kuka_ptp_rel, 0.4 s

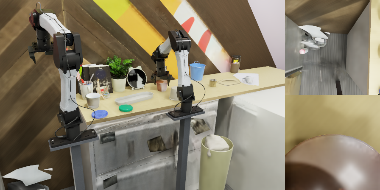R joints -6 107 73 -45 11 37, 378 -380 51, 19 -21 -96, -69 -72 3, 92. L joints 14 77 99 -83 6 11, 278 361 310, 49 2 -87, 2 -100 -1, 92. Camera -939 439 555, 83 -42 -36, -45 -89 0

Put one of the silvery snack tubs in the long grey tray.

R: PTP_REL {A1 -0.22, A2 0.47, A3 0.14, A4 0.28, A5 0.03, A6 -0.23}
